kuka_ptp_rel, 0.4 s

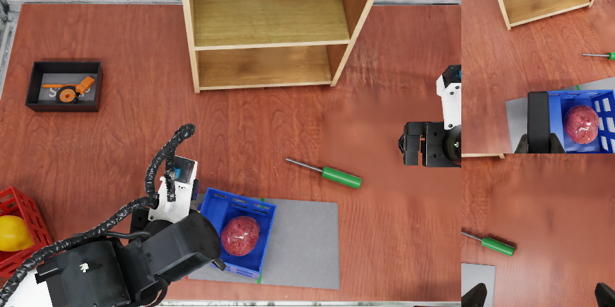R joints -2 74 71 -62 -1 -2, 300 -311 211, 42 0 -91, 1 -100 0, 93. L joints -66 64 57 -50 -32 -40, 194 90 215, 67 -20 -71, -29 -96 0, 18. Camera 22 22 855, 37 0 -93, 0 -100 0

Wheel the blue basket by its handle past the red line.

R: GRIP(94.4)
L: PTP_REL {A1 -0.36, A2 2.35, A3 11.43, A4 -9.47, A5 -0.17, A6 -0.46}
L: GRIP(0.0)
